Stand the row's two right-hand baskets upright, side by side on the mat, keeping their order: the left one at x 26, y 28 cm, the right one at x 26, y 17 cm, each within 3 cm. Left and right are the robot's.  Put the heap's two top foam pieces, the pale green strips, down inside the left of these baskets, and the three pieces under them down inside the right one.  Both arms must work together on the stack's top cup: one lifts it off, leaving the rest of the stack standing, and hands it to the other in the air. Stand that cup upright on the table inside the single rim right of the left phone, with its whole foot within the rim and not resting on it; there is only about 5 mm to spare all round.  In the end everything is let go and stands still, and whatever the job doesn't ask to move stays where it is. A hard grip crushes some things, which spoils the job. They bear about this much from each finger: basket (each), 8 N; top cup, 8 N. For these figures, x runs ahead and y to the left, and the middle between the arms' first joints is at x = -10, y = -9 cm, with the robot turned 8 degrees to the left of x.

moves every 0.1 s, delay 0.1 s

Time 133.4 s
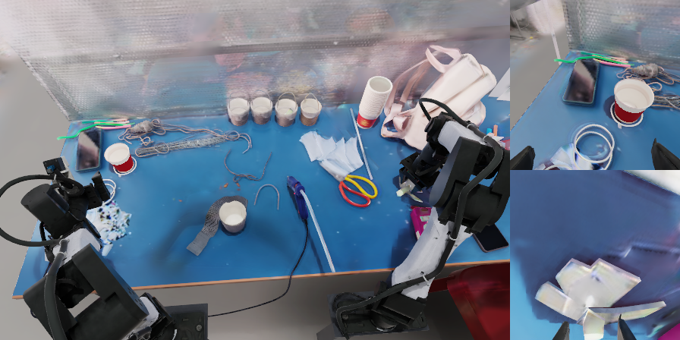C557 R613701366499600498553499415034 L386668354468535588594500535088

R499503499
hold
hold
hold
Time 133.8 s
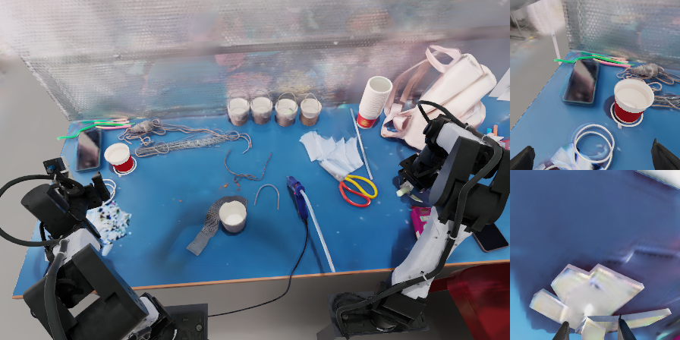C557 R613703366499600498553498415034 L386668354468535588594500535088

hold
R500499500500502500495
R500499500500502500495
R500499500500501500494
R499499500500500500494
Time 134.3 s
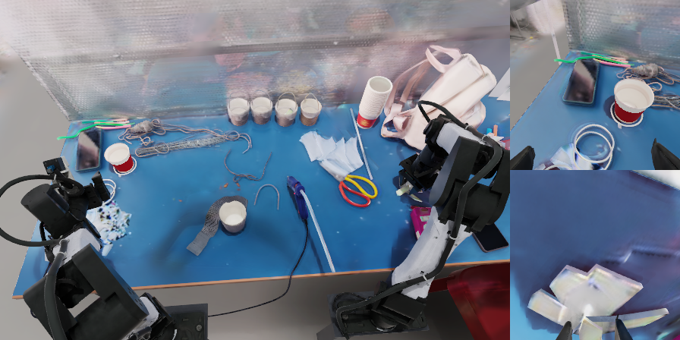C557 R613703366499600498551498414029 L386668354468535588594500535088

R499499500500500500494
R499499500500499500494
R499499500500499500494
R500499500500499500494
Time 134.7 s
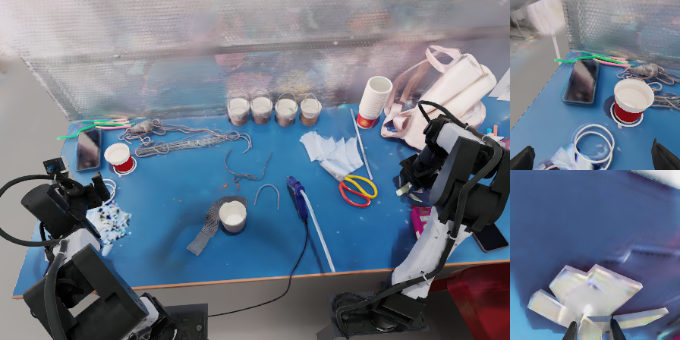C557 R613703366499600498550499414021 L386668354468535588594500535088

R500499500500499500494
R500499500500499500494
R500499500500500500495
R500499500500500500495
